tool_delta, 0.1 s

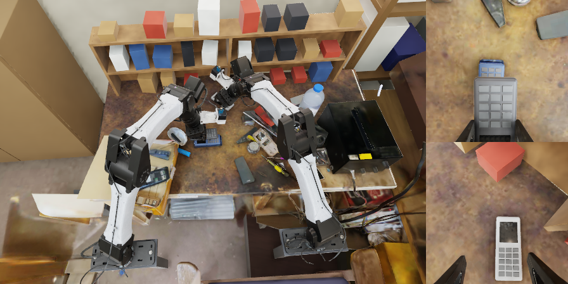R 28 839 667, -49 78 39, 63 1 78, 70. L -47 820 477, 31 95 2, 11 -1 -99, 44. Camera 914, -1 88 47, 100 1 0

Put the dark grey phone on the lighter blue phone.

R494514510496501503501 L503495505499503503489
